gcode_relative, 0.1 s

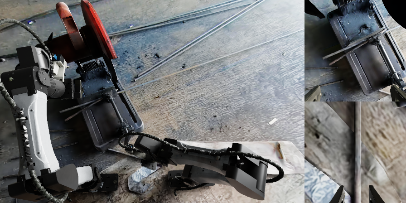R 90 -8 20, 11 37 -92, 95 -31 -1, 34. L 280 258 306, 49 0 -87, 0 -100 0, 93. Camera -101 -32 842, 52 -3 -86, -5 -100 0

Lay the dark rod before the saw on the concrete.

T1 G91 G1 X0.0 Y0.1 Z-4.1 A0.0 B0.0 C0.0 S33.0
